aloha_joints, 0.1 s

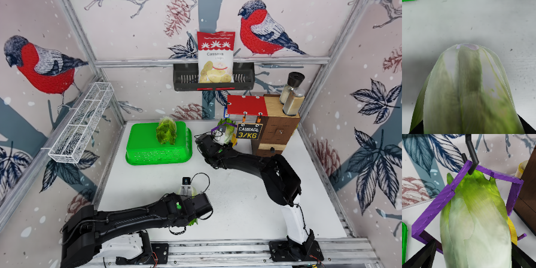R joints 45 123 92 -13 58 44, 473 -37 145, 87 -33 -37, -38 -92 -7, 86. L joints -67 69 43 -50 -30 -61, 165 130 99, 55 0 -84, -5 -100 -3, 74. Camera -130 67 884, 66 0 -75, -2 -100 -1
[-1.174, 1.200, 0.752, -0.874, -0.530, -1.059, 0.80, 0.784, 2.155, 1.613, -0.230, 1.015, 0.766, 0.93]

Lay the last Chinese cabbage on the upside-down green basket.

[-1.081, 1.173, 0.846, -0.962, -0.496, -0.982, 0.36, 0.794, 2.144, 1.592, -0.232, 1.018, 0.779, 0.93]
